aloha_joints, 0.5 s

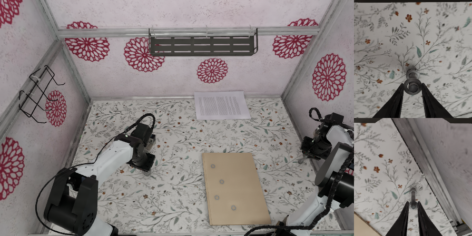R joints -33 108 79 -51 -1 0, 330 -512 69, 17 -10 -98, -53 -85 0, 18. L joints -21 90 59 -48 1 0, 287 194 75, 19 -8 -98, -36 -93 0, 36. Camera -123 56 882, 64 0 -77, -1 -100 -1
[-0.361, 1.565, 1.033, -0.839, 0.009, 0.002, 0.38, -0.578, 1.876, 1.385, -0.888, -0.013, -0.008, 0.19]

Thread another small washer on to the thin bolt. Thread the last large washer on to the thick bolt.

[-0.364, 1.631, 1.031, -0.817, 0.012, 0.001, 0.33, -0.576, 1.924, 1.384, -0.866, -0.009, -0.007, 0.12]
